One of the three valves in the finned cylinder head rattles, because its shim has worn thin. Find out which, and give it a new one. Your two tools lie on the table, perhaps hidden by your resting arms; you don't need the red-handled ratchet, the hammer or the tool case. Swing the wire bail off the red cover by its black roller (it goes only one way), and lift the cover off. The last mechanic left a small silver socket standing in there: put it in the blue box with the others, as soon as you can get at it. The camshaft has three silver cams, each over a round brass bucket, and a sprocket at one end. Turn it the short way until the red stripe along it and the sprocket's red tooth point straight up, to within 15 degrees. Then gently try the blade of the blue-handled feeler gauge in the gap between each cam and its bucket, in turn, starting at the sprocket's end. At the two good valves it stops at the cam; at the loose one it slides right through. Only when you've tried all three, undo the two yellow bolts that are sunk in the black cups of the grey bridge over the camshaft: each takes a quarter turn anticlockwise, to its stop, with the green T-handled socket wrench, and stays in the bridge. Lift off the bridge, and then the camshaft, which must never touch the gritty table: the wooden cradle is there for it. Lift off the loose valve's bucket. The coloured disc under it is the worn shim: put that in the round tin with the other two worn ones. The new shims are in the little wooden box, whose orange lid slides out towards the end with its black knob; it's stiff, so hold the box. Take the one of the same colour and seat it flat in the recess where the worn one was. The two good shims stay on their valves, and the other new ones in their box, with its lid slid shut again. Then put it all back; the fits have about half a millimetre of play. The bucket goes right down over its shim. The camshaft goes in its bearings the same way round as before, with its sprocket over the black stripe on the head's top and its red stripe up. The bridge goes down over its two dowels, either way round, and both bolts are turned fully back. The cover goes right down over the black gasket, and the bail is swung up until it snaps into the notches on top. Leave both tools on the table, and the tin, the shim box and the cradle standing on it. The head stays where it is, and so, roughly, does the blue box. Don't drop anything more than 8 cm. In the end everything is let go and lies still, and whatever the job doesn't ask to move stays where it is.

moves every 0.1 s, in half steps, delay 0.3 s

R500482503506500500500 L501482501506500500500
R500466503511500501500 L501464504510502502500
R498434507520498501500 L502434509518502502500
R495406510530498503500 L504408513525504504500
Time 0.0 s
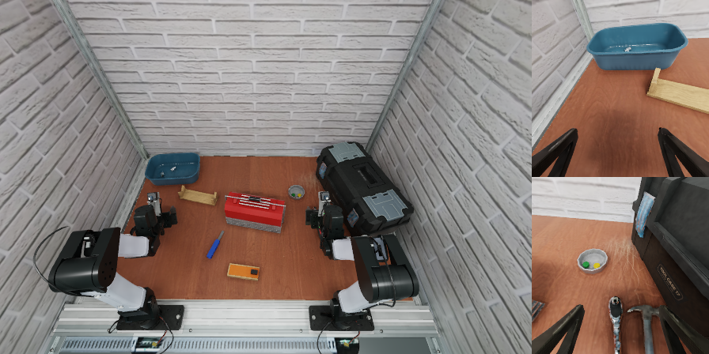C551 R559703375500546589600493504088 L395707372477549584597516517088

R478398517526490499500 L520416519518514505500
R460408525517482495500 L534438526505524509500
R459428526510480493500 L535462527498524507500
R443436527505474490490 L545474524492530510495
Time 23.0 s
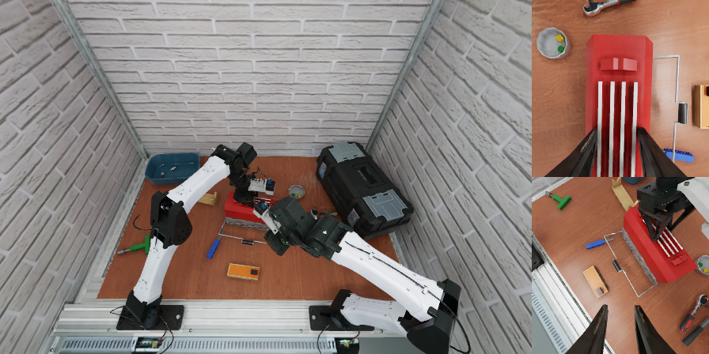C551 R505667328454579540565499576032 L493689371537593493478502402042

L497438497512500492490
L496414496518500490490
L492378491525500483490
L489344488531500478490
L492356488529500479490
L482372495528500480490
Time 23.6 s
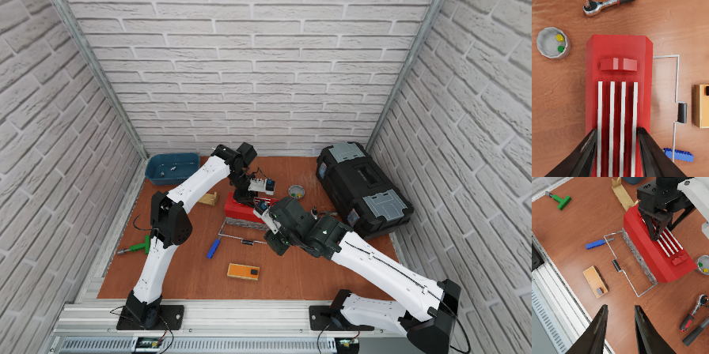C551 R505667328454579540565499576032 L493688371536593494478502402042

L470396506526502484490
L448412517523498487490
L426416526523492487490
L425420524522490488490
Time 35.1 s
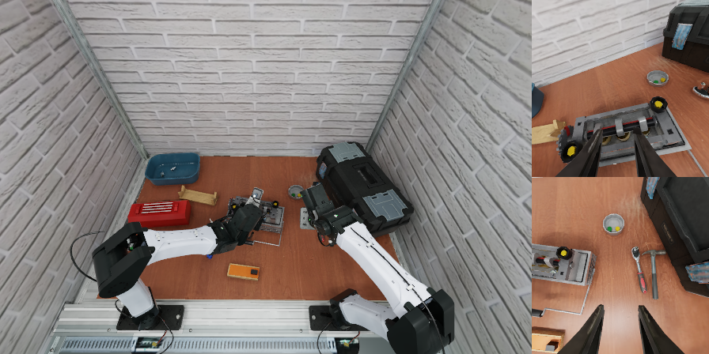C551 R544678350503583556600500494041 L494685363523543587592519467031

R513498502501506499500 L514516471513474461495
R513498502501506499500 L508524476513476470495
R510498502 L502512490513478475500
R507498502 L493504501514478482500
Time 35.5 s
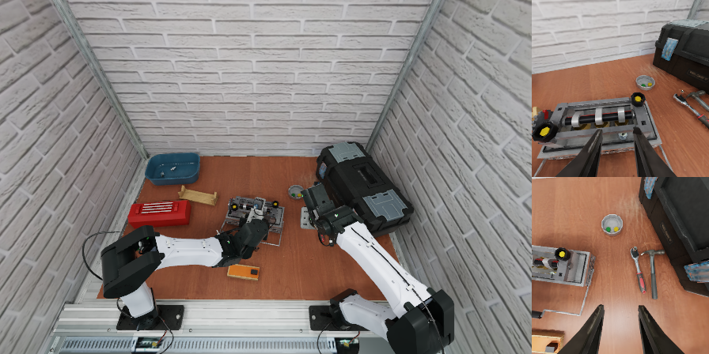C551 R545678350504582556600500493041 L500690355525539589595506470029

R503498500 L491500508514480485500
L493500507512482489500
L491502505512484492500
L491498505513486494500
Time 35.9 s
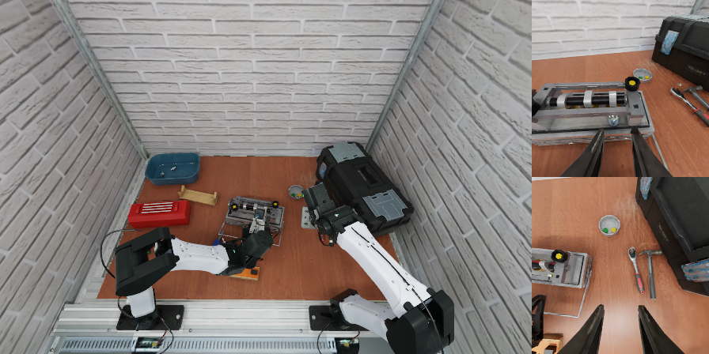C551 R546677350506582557600499491041 L501696353524539589596502473027

L491496505513486494500
L490492507513486494500
L490492507513486494500
L490494507513486494500
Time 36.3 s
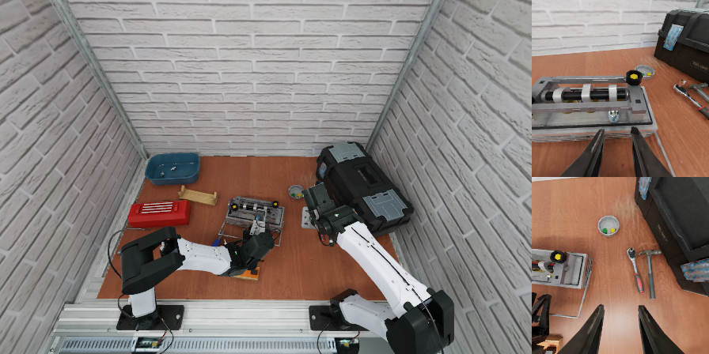C551 R546677350506582557600499491041 L501700352523540589596503474027

L490498507513486496500
L490494507513486494500
L490486507513486494500
L491480505515486492500
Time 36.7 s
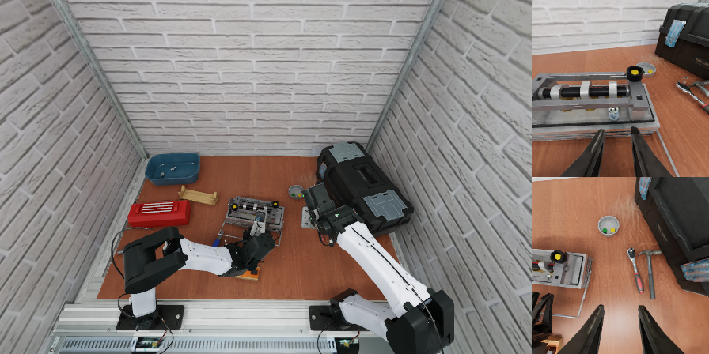C551 R546677350506582557600499491041 L501702352522541588596504474027

L493480507515486492500
L493480507515486492500
L493480507515486492500
L493480507513488491500
L491480508512488492500
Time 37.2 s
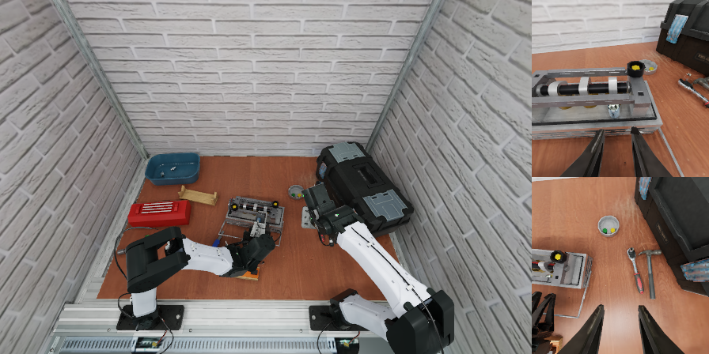C551 R546677350506582557600499491041 L501703352521541589596506474027

L493484507507492493500
L496490504504494496500
L499496501
hold
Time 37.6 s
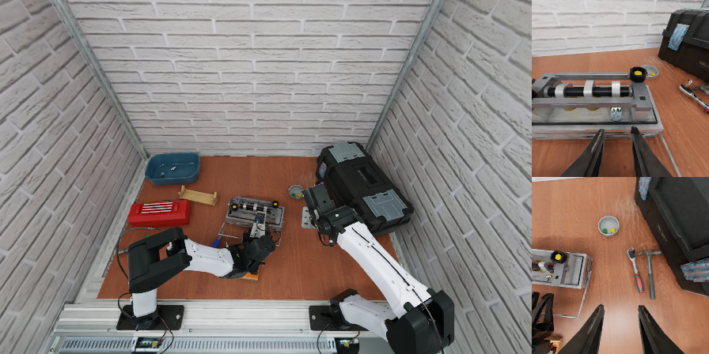C551 R546677350506582557600499491041 L500701353519537591597504478027

hold
hold
hold
hold
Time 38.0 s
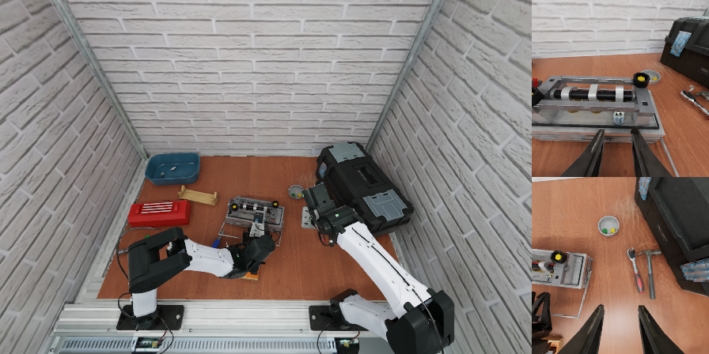C551 R546677350506582557600499491041 L500700353517535592598503481027

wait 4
L502508509
L503514516500504500500
L504516526
L508512530
L506500527
L508494527
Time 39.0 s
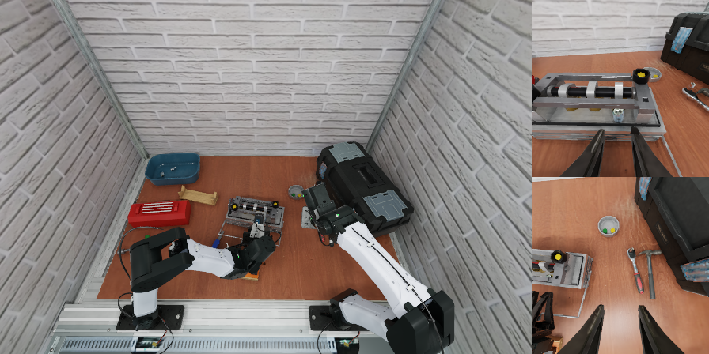C551 R546677350506582557600499491041 L500703354518536592598504479027

L513488526503502494500
L511488527503500494500
L511490527
L510490526
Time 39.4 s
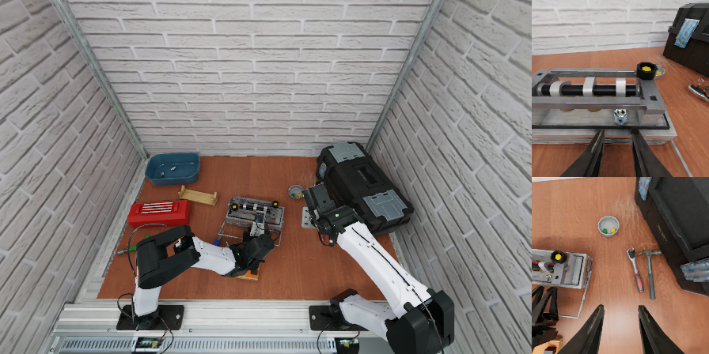C551 R546677350506582557600499491041 L500705356518537591598505479027

L510488523
L507488523
L507490523
L505492520
